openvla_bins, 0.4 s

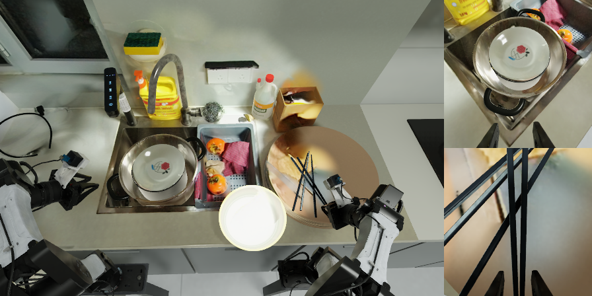R 344 192 815, -22 4 97, 93 -31 22, 28. L -384 102 734, 46 -8 88, 76 56 -34, 35. Camera 1059, 1 -54 -84

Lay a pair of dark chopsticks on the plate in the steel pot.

128 128 128 129 128 128 0 127 128 128 128 128 128 96
